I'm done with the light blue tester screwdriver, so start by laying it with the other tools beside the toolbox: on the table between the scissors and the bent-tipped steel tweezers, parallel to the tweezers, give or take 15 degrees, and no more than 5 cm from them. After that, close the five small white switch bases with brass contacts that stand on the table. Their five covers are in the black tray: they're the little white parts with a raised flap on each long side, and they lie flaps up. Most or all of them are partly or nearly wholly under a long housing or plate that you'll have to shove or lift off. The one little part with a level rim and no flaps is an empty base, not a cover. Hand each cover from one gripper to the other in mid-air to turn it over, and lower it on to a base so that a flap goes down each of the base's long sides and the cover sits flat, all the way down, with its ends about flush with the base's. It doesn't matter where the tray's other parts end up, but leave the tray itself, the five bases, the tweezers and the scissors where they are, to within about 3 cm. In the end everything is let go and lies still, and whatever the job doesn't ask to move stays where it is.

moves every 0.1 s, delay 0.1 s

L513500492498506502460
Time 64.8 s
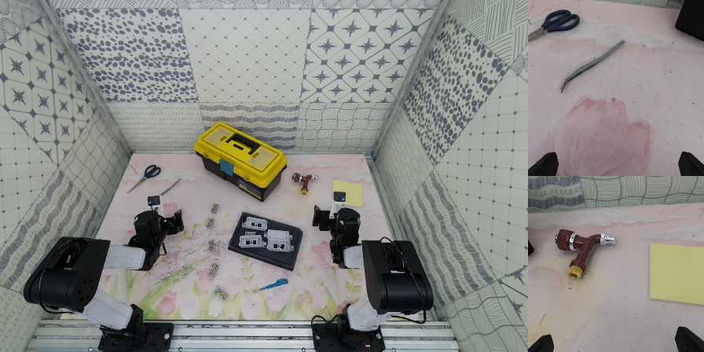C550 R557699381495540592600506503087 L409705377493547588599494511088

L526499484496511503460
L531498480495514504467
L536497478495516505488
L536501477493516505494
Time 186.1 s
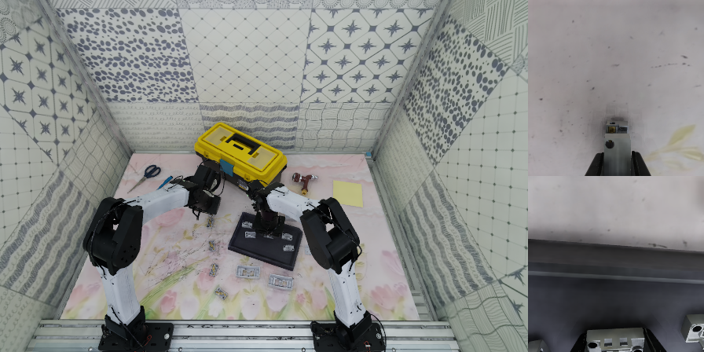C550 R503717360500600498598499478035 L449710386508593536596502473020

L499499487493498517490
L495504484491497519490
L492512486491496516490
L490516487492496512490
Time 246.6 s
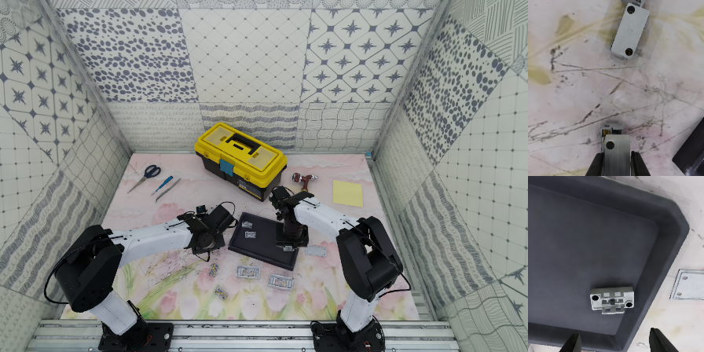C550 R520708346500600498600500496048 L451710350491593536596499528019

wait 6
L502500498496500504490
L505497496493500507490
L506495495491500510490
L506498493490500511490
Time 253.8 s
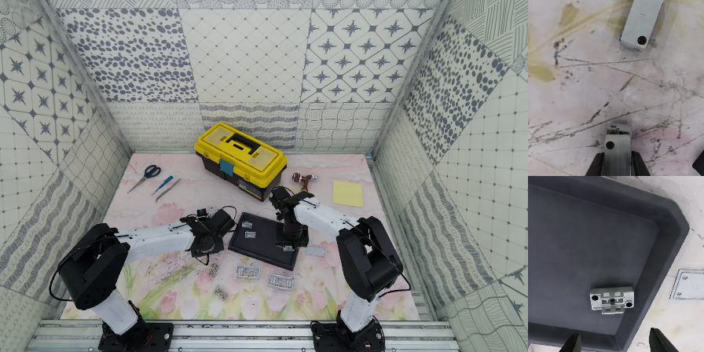C550 R520708346500600498600500496048 L450713348489592537596501526019

L501514500
L501514501
L501514501
L501514500
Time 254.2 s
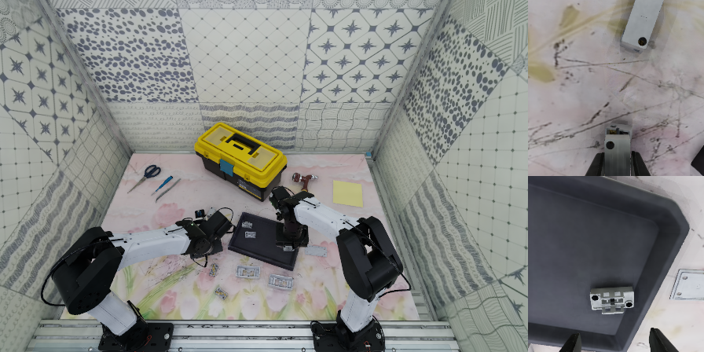C550 R520708346500600498600500496048 L449713348490592538597500526019

L501514500
L501514500
L501514500
L501514500
L501514500
L501514501
L501514500
L501514500
L501514500
L501510500
L501507500
L501504500
L501500500
L501497500
L502494500
L503491500
L504489500
L505490501
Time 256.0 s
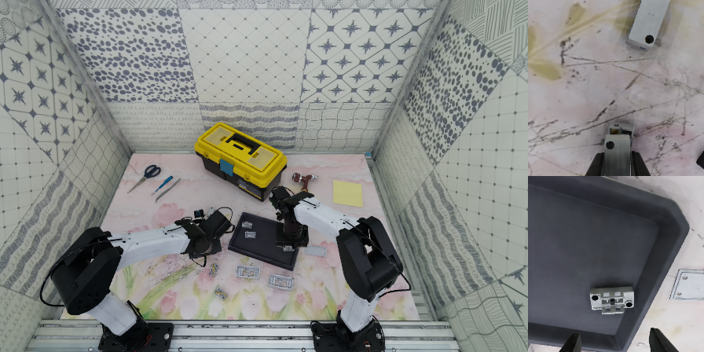C550 R520708346500600498600500496048 L448712347489593536597502526019

L506493502
L506495502
L507496503
L507496503
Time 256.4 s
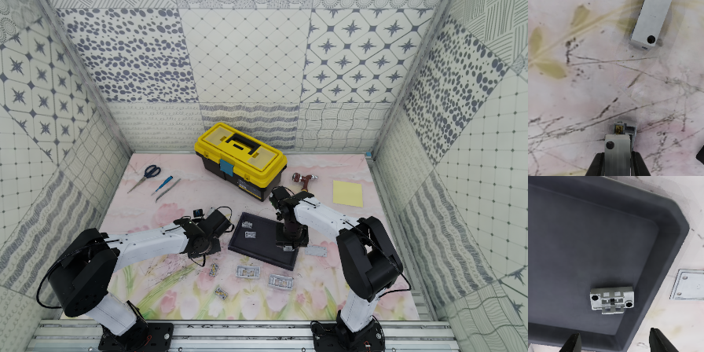C550 R520708346500600498600500496048 L448711347488593536597502526019

L507496503500500497490
L506497502
L504499501
L503500500
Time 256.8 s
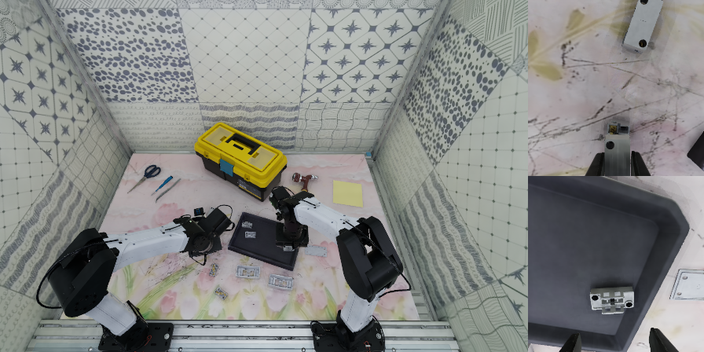C550 R520708346500600498600500496048 L449710348490593536597500526019

hold
hold
hold
hold
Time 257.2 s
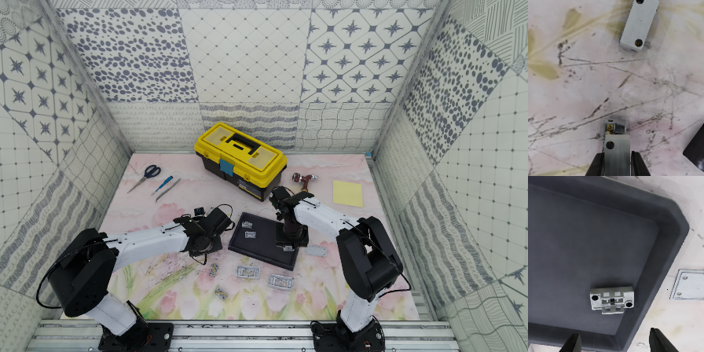C550 R520708346500600498600500496048 L450710348491593536597499526019

L499499497499500496490
L499497494498500492490
L498496491498501488490
L497495489498501487490
L498497488497502486490
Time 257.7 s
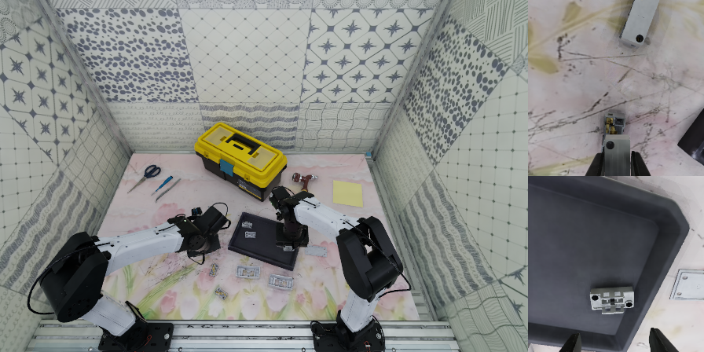C550 R520708346500600498600500496048 L449708347498594534596492528019

L500497489497503486490
L501500491498503490490
L502502494499503494490
L503503497500503497490
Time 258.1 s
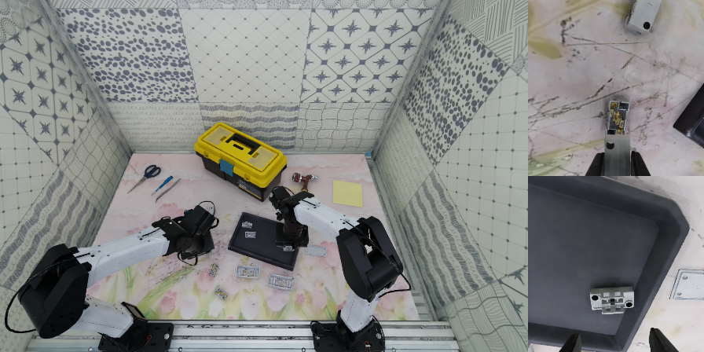C550 R520708346500600498600500496048 L449706344510595531594481528019

L501504498500503498490
L500504499
L499504499
L499502499
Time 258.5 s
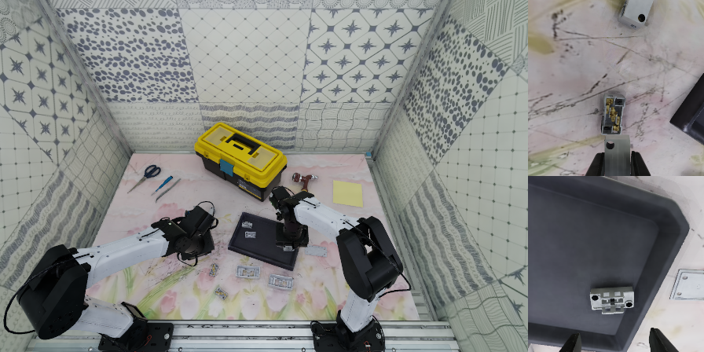C550 R520708346500600498600500496048 L449707343511595530594480527019

hold
hold
hold
hold
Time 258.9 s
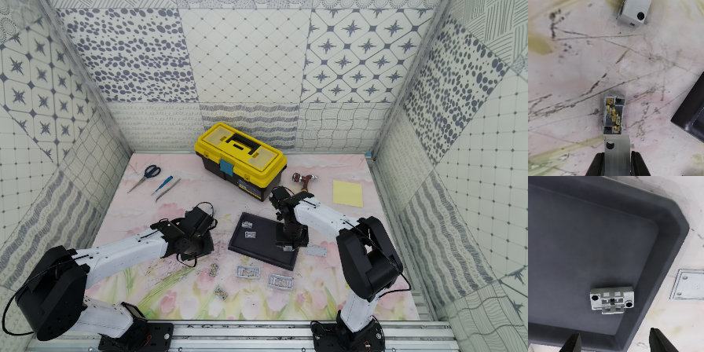C550 R520708346500600498600500496048 L449707343512594531594479526019

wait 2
L497503505500502501490
L496504510500504500490
L497505512501505500490
L499508510500506500490
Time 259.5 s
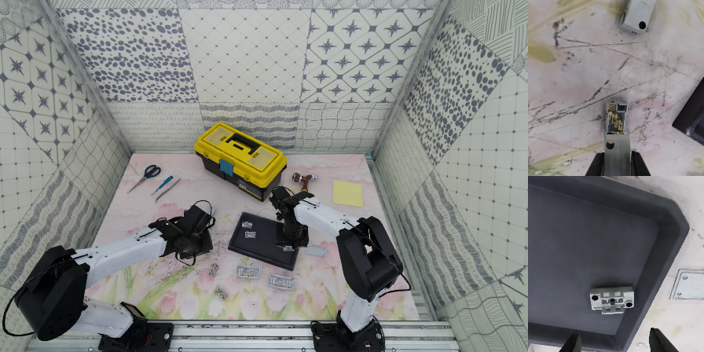C550 R520708346500600498600500496048 L447707346513594532594478525019

L502510507500506500490
L501512506499506501490
L501511504499505501490
L501510503499503501490
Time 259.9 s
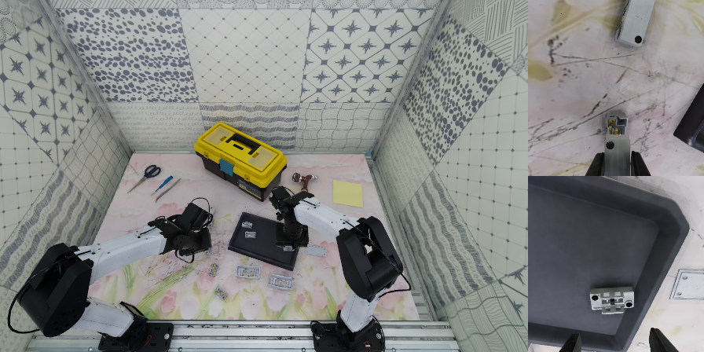C550 R520708346500600498600500496048 L447709348515594532596478520019

L502510501
L502510500
L501511499
L501509499
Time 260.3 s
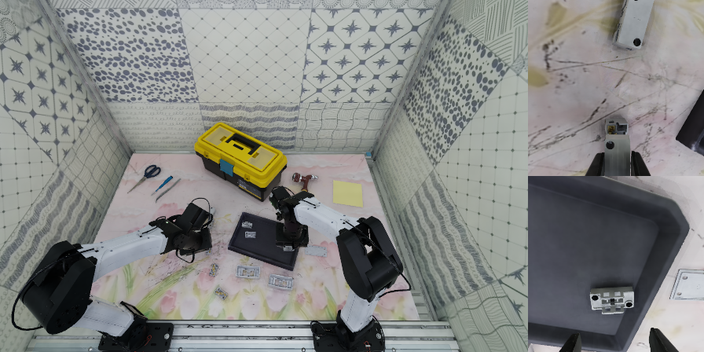C550 R520708346500600498600500496048 L448710348515593532596478519019

L501508500
L501506500
L501506500
L501506499
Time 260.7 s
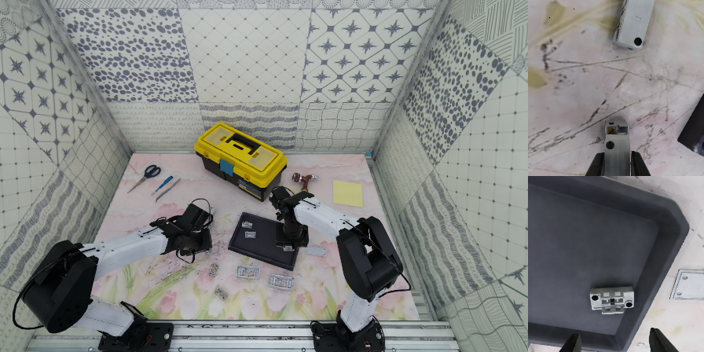C550 R520708346500600498600500496048 L448711348515593532596478518019

L501506499
L501505499
L501503500
hold
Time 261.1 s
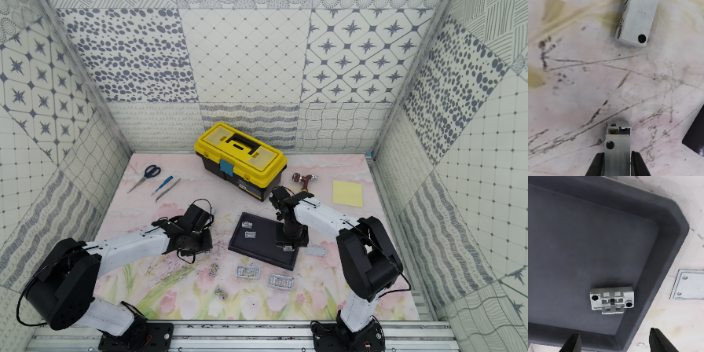C550 R520708346500600498600500496048 L448712348515594531596479519019

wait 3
L502501499
L504502499
L503502500
L502503500
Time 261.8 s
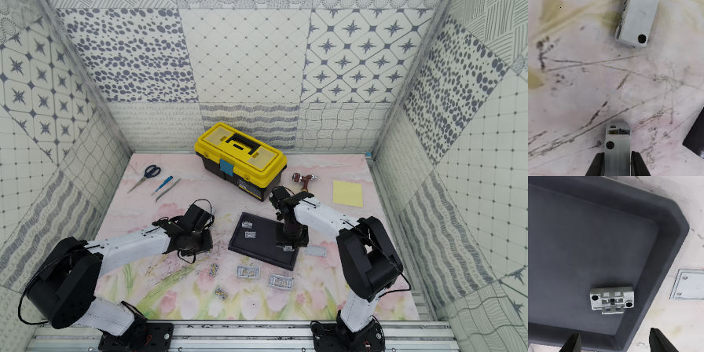C550 R520708346500600498600500496048 L448713348515594531596479519019

L502503499
L502502499
L502503499
L503504500
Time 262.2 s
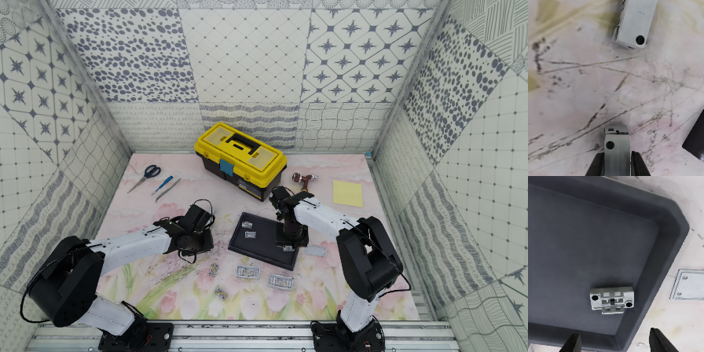C550 R520708346500600498600500496048 L448713349515594531596479518019

L503504500
L502504499
L500504499501499504490
L498504499502499509490
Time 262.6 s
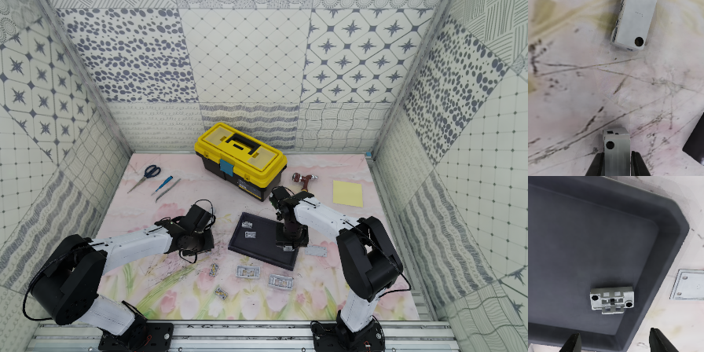C550 R520708346500600498600500496048 L448714349514594532596479518019

L498505498502499512490
L498506498502498514490
L499507498502497515490
L500507498502497515490
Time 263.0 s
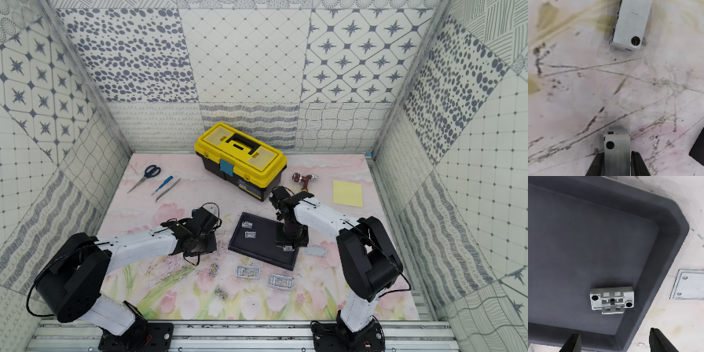C550 R520708346500600498600500496048 L449714349505594535598489516019

L501508498502497511490
L501508498501497506490
L501507499500497502490
L501508498499497500490
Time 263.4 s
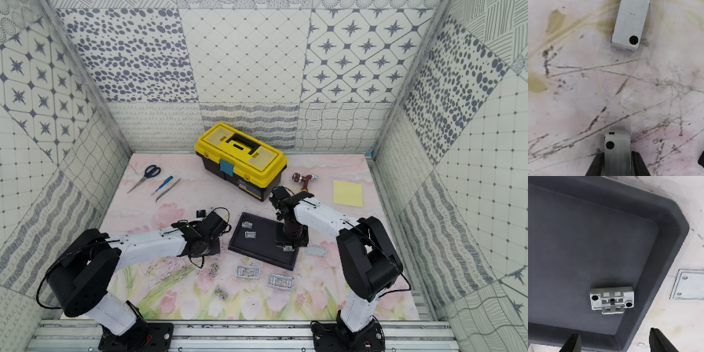C550 R520708346500600498600500496048 L449714349494592538599499516019

L501508498
L501507498
L501508498
L501507498
L501508498
L501508498
L501507498
L501508498
L501508498
L501508498
L501508498
L501508498498498500514
L501508498498498500514
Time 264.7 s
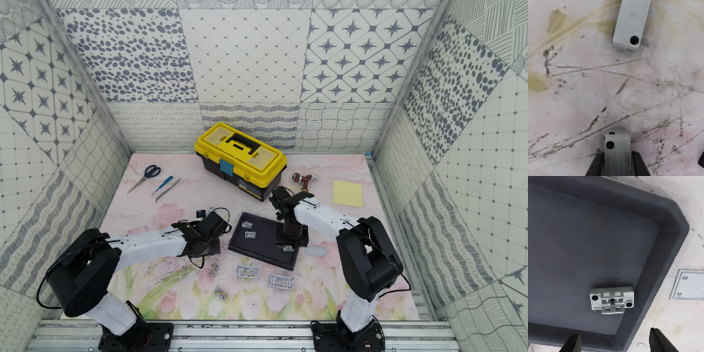C550 R520708346500600498600500496048 L449715349494592539599499517020

L501507498498498500511
hold
L501496500
L500496500
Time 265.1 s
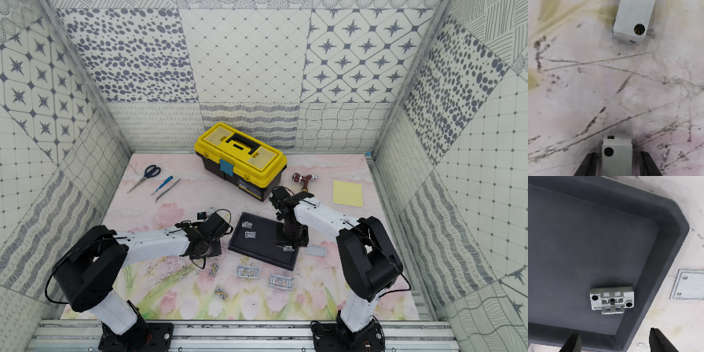C550 R520708346500600498600500496048 L449718348493593536598500519032

L501482499
L501468498
L503458490
L504455484
